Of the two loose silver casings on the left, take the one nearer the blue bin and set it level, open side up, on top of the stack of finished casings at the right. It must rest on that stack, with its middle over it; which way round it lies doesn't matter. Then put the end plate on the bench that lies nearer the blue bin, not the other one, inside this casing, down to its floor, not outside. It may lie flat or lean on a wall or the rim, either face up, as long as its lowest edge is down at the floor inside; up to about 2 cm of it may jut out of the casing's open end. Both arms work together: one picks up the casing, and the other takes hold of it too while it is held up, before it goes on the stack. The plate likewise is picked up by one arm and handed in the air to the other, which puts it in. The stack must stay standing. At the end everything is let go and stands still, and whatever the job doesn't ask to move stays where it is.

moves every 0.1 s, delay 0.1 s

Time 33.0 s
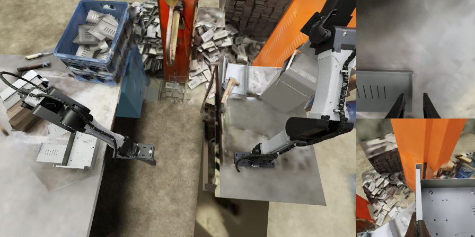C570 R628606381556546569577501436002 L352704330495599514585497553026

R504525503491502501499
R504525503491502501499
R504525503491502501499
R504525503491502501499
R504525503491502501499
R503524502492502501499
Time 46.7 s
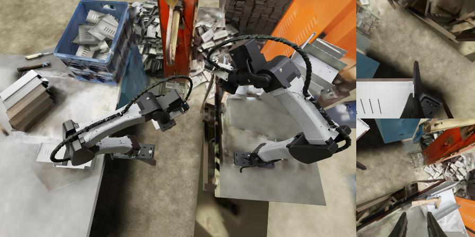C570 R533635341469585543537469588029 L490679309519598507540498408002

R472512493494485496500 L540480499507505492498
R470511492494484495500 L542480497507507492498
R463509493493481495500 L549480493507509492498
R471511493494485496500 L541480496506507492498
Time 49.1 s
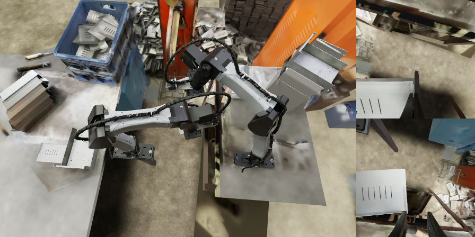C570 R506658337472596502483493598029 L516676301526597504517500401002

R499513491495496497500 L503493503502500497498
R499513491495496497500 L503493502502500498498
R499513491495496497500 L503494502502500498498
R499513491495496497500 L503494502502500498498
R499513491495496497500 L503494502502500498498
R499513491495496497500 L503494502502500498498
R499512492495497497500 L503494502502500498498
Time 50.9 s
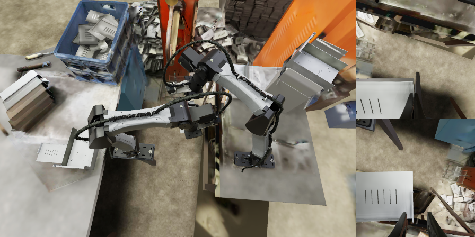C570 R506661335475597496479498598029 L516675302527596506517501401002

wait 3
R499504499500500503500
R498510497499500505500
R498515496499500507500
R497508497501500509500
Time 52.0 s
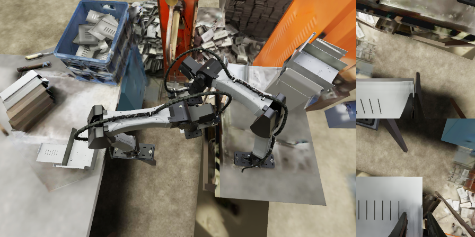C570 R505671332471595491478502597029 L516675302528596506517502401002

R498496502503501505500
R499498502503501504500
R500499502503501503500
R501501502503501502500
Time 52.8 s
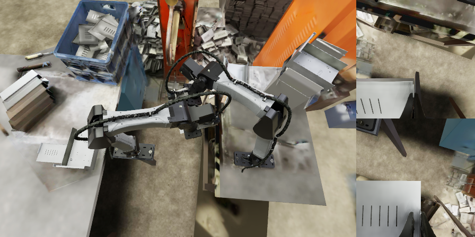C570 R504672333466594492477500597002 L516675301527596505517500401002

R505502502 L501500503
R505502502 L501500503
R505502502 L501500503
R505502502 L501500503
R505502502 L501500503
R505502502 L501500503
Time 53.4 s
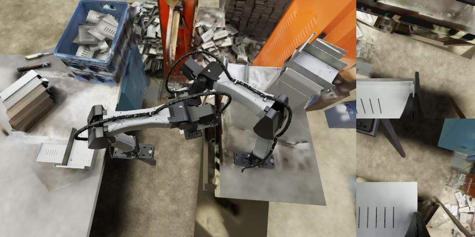C570 R504672333466594493479500598002 L516675301527596505516500401002

R504502501 L502500502
R504502501 L502499502
R503502501 L502499502
R503502501 L502499502
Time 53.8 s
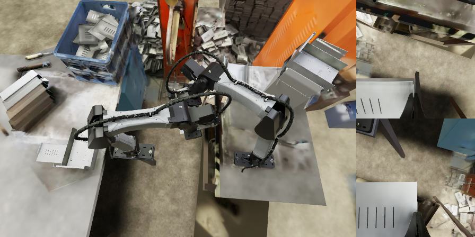C570 R504672333466594494479499598002 L516675301527596505516501401006

R503502501 L502499502
R503502501 L502499502
R503502501 L502499502
R503502501 L502499502
R503501501 L502499502
R503501501 L502499502
R503501501 L501499502
R503501500 L501499502501500499525
R503502501 L501499502501500499525
R502500500 L500500500500500500517
R498495500 L496502495497500502500
R497494500 L494503493495500502500
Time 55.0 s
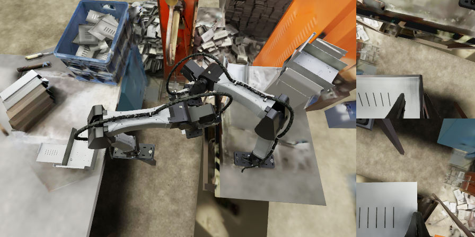C570 R505674333469595495478498597002 L518674303530595511517506402026

R497494499 L494503492495501503500
R496494499 L493491491495501501500
R496494499 L493478492495501499500
R503494502499504503499 L484474502496501498540
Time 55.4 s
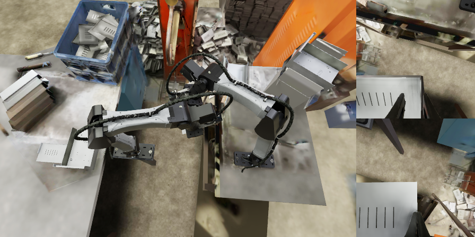C570 R506674333469595495478498597002 L520669304534593512517507402036

R509494506499507504499 L472477512497501498540
R513493509499509505499 L463485519497501500540
R518485515501513508499 L462494520497502501528
R519479518503515511499 L463503519497504502518
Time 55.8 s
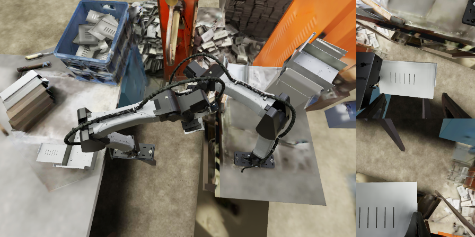C570 R511678336470595495484500599002 L513660313541589518520510403088

R522478517502517512499 L463509520497505503505
R513479513502513511499 L472513509495505503500
R514481516502515512499 L477512506494507502500
R517483518501517513499 L478512506493507500500
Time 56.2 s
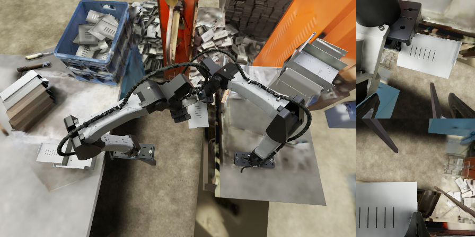C570 R521676341467594502499498600002 L504659323541588524522516404093

R518484517501516513499 L479511508493506500500
R522480521502518514499 L484510502493506499500
R522478522503519515499 L491510495493508498500
R518479518503517514499 L494511491492507498500
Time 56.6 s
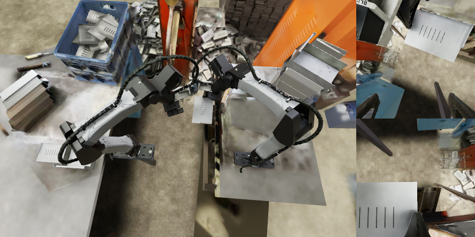C570 R534676347462592509519498598002 L497658330541587527522519404093

R520477517503518514499 L497511488491506499500
R522475515504519514499 L500511486491505499500
R518475512504516513499 L501511485490505499500
R522472510505518513499 L501512485490504499500
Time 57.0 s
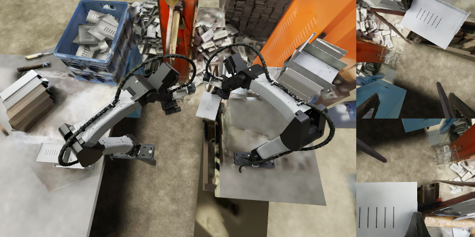C570 R545674351460590518537498593002 L496658331542587526520520404093

R524470509505519513499 L500512485490503499500
R520472506505516513499 L501512485490503499500
R522468504505517512499 L500512485490503499500
R523467501506517512499 L500512485490503499500
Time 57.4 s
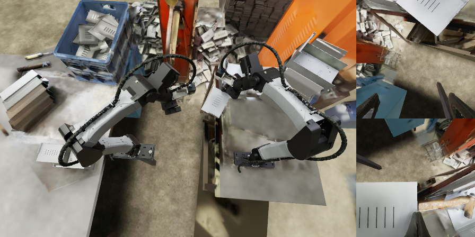C570 R554671352460588527552497585002 L496658331542587526519520404093

R521468499506516512499 L500512485490503500500
R524466496506517511499 L500512485490503500500
R523464493506517511499 L500512485490503500500
R525465490505517510499 L500512485490503500500
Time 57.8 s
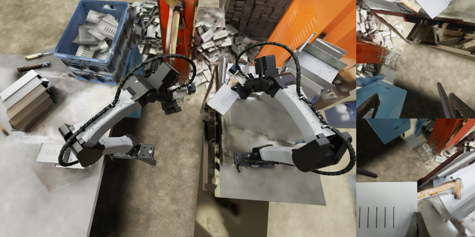C570 R566663350462583540568496573002 L496658331543587526519520404093

R526465486505517510499 L500512485490503499500
R526466484504517509499 L500512485489502500500
R526466482504517509499 L499511486490502500500
R516473487503512508499 L499510487491502500500
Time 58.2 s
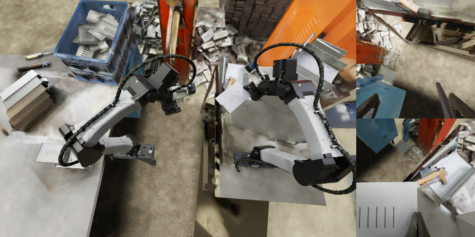C570 R576656346466581549579496561002 L497659330543587525519518403093

R517472487504512507499 L499510487491502500500
R520470487504513507499 L499510487491502500500
R525463485506515508499 L499510487491502500500
R518464489507511507499 L499510488492502500500
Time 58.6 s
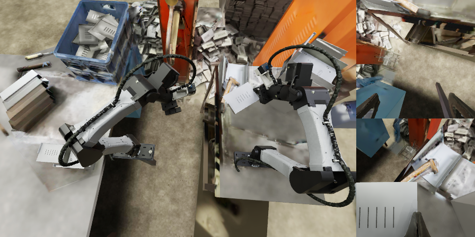C570 R587652340474580554588497547002 L497659330543587524518518403093

R515460489508510507499 L499510488492501500500
R517460488508511507499 L499510488492501500500
R522458485509513508499 L499509488492501500500
R516462489509510507499 L499509488492502500500
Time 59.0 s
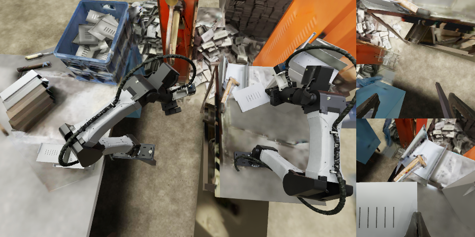C570 R595646336480578559594498534002 L497659330543587524518518403093

R514462488509509506499 L499509488492502500500
R515462488509509506499 L499509488492502500500
R521458485509511505499 L499509488492501500500
R514463489509507504499 L499509488492501500500
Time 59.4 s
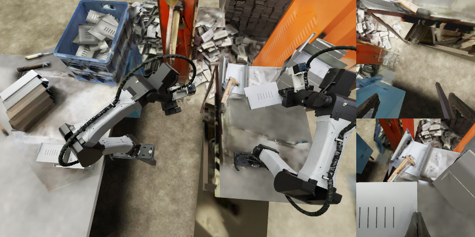C570 R606638331489576564599501516002 L497659330543587523518517403093

R512463489509506504499 L498508489493501500500
R514465488509507505499 L498507490493501500500
R521462486510510505499 L498507490493501500500
R513467491509506503499 L498507490493501500500
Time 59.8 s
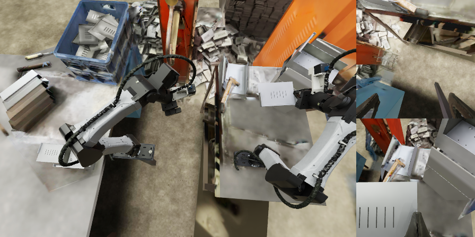C570 R614632326496574568600502503002 L497659330544587523518516403093

R511467492509505503499 L498507490494501501500
R514467492509506503499 L498507490494501501500
R524462490509511503499 L498507491494501501500
R514469495509506502499 L498506491494501501500
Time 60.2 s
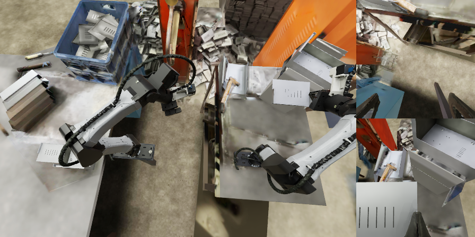C570 R623626321504572569599504489002 L497659330544587523518516403093

R514471500508506502499 L498506491494501501500
R519473501508508503499 L499506491494501500500
R527469502508511502499 L499506491494501500500
R534472507507514501499 L499506491494501500500
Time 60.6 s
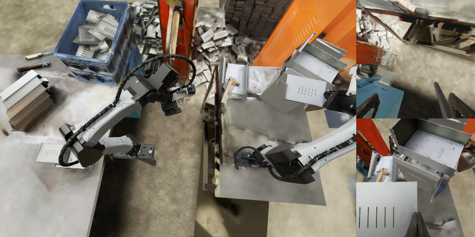C570 R632621319511571570598505479002 L497659329544587522518516403093

R535476513506515501499 L499506491494501500500
R539478516505517500499 L499506491494501500500
R542481523504517499499 L499506491494501500500
R543483528503517497499 L499506492495501501500
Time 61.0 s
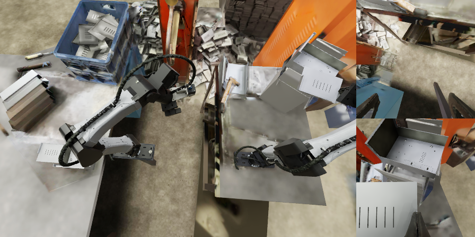C570 R644620324519573565593509464002 L497660328544588520517514402093

R543485531503517497499 L498505494496500501500
R534484524504515496499 L499503497
R533484525504514495499 L499502498
R532485529504514494499 L500502499
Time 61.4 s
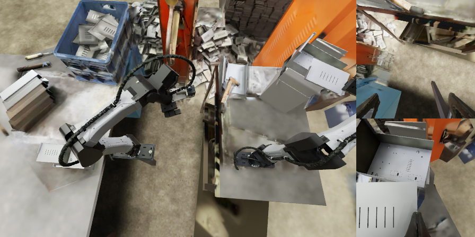C570 R652623332525577558588507453002 L496661328544588518517512402093

R535486536503513494499
R531486531504512495499
R532488530504512495499
R532487531504513494499
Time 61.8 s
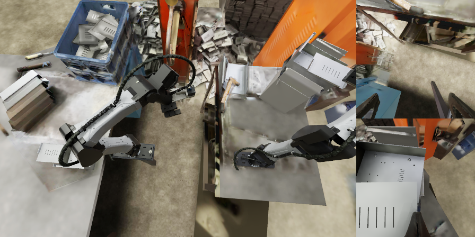C570 R660626341531580551583503445002 L496661327544588518517512402093

R532487535504512494499
R528487532505510494499
R522492525505509496499
R516494520505508496499
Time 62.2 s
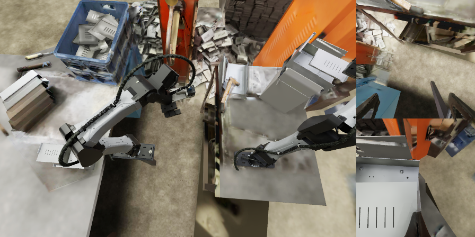C570 R666630348535583544579499439002 L496661327544588518517511402093

R513492519506507496499
R513492519507505496499
R512492518507505497499
R511492517507504497499
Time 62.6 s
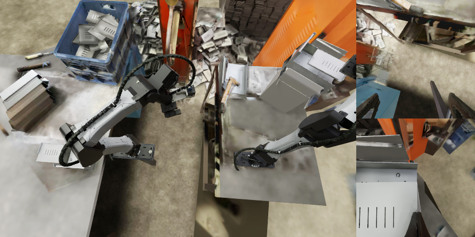C570 R668632350536583542577498437002 L496661327544588518517511402093

R509493516506503497499
R507493515507502497499
R506494514507502497499
R505496514506502498499
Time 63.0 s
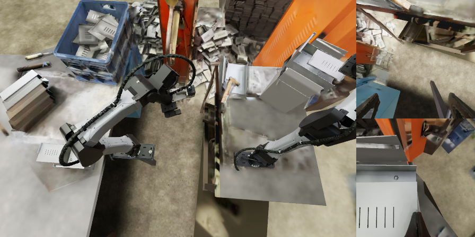C570 R669635352536584540577498436002 L496661327544588518517511402093

R504492513507502498499
R504488513508502497499
R505488512508502497499
R504487512507502497499
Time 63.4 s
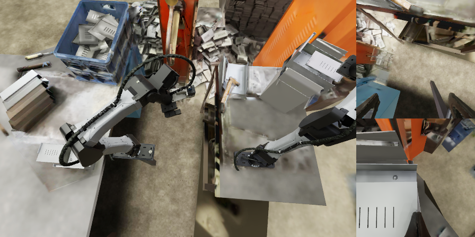C570 R669637352536584540577498436002 L496661327544588518517511402093

R504485511508502497499
R504485511508502497499
R504485511508502497499
R504485511508501497499
R504485511508501497499
R504485511508501497499
R504485511508501497499
R504485511508502497499
R504486510507501497499
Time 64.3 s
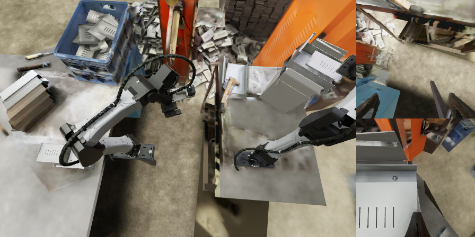C570 R670636353537583541576498435002 L496661327544588518517511402093

R502488508505501498499
R501489507504500498499
R501489506504500498499
R501490506504500498499
R501490506504500498499
R501490506504500498499
R501490506504500498499
R501490506504500498499
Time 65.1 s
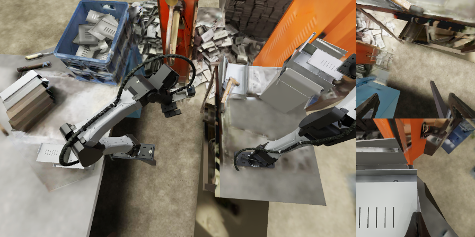C570 R670635353538582542576498434002 L496661327544588518517511402093

R501491505503500498499
R501491504503500499499
R500491504503500499499
R500492504503500499499
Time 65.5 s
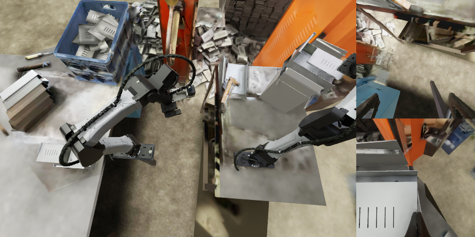C570 R670635354539582543576498435002 L496661327543588518517511402093

R500494503
R500495503
R500495503
R500495503
R500495503
R500494503
R500495503
R500495503
R500495503
R500495503
R500496503
R500496503
R500497503
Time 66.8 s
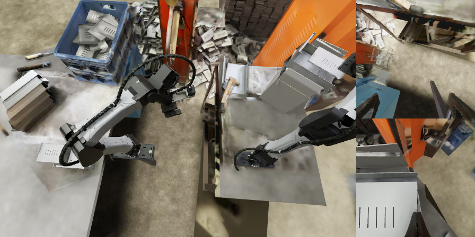C570 R670634354539581543575499434002 L496661327543588518517511402093

R500497503
R500497503
R500497503
R499505503499500502499
R498513504497500504499
R497523504494500507499
R496529502492500508499
R496525500493501508499
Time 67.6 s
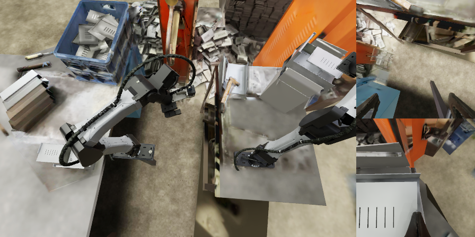C570 R670639356535584541575500434002 L496661327543588518517511402093

R495522498493501507499
R495519496494501506499
R495516496494500505499
R495516496494500505499
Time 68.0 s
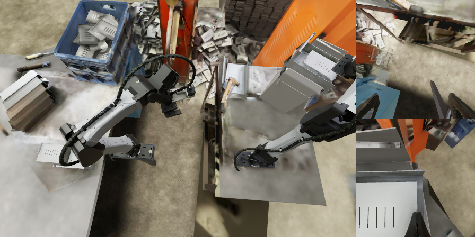C570 R670642357533586538575501434002 L496661327543588518517511402093

R495517496494500506499
R495518496494500506499
R495517496494500506499
R495516497494500505499
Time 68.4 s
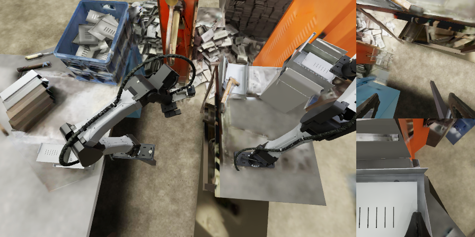C570 R670645357530589535575501434002 L496661327543588518517511402093

R495513497495500505499
R495510496496500504499
R496507495496501503499
R496506495497500503499
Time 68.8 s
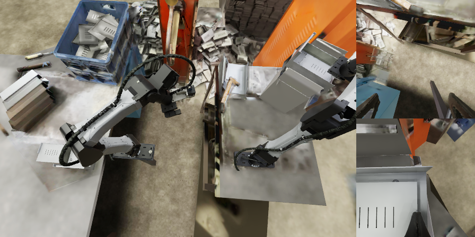C570 R669647357529590534575501434002 L496661327543588518517511402093

R496506495497500503499
R496506495497500502499
R496505495497500502499
R497505495497500502499
R496506495497500502499
R497506495497500502499
R497506495497500502499
R497506495497500502499
R496506495497500502499
R496506495497500502499
R497506495497500502521
R496506495497500502521
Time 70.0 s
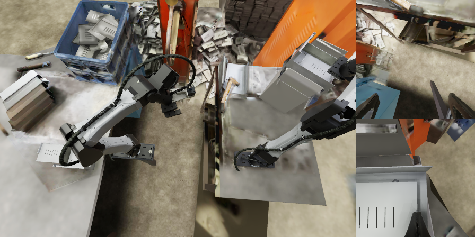C570 R669647357529590534575501434014 L496661327543588518517511402093

R497506495497500502515
R497505495497500502500
R496506496497500502500
R496506495497500502500
R496496493499500500500
R495486491501500498500
R492467486506500494540
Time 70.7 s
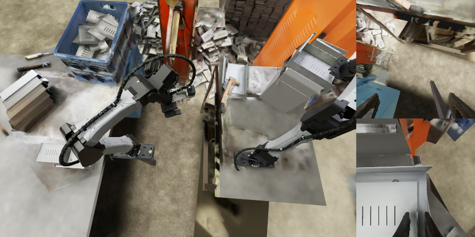C570 R669646357529589534575501434031 L496661327543588518517511402093

R490449481510500489540
R488436476512500487540
R487435474512500486533
R489448478509500489523
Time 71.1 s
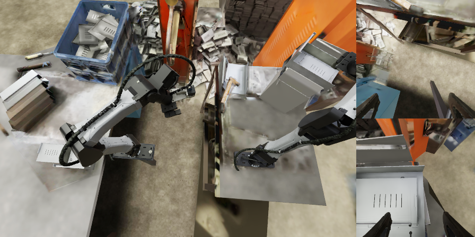C570 R664627352539579547575501434089 L496661327543588518517511402093

R493459481507500491507
R496472485504500494500
R497480486502499495500
R497488489501499497500
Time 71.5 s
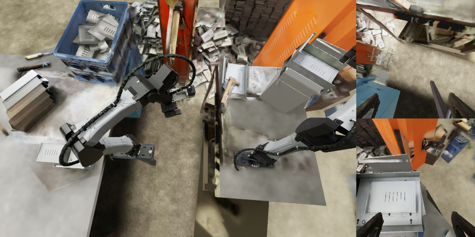C570 R663619349544573552575502434093 L496661327543588518517511402093

R497493490
R497495491
R498496492
R498497492
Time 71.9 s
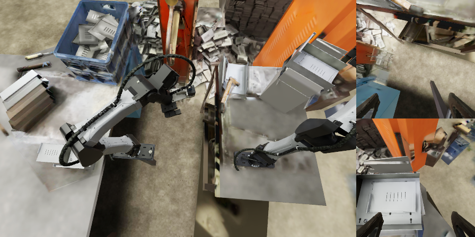C570 R663618348544573553575502434093 L496661327543588517517511402093

R499497492
R499497492
R499497492
R499497492
R499497492
R499497492
R499497492
R499497492
R498497493
R497499495
R498501496
